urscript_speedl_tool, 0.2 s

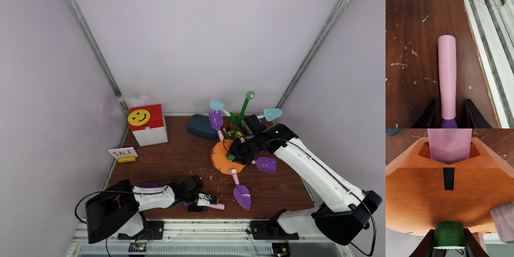R 172 568 305, -35 92 17, 74 38 -56, 32. L 58 786 151, 62 77 -10, -17 1 -99, 41. Camera 800, -1 77 64, 100 1 0

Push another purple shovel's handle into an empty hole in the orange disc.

speedl(in_tool([0.000, 0.000, 0.000, 0.00, 0.00, 0.00]), a=5) # right
rq_move(255) # right
speedl(in_tool([0.000, 0.002, 0.000, 0.00, 0.00, 0.00]), a=5) # left
rq_move(142) # left
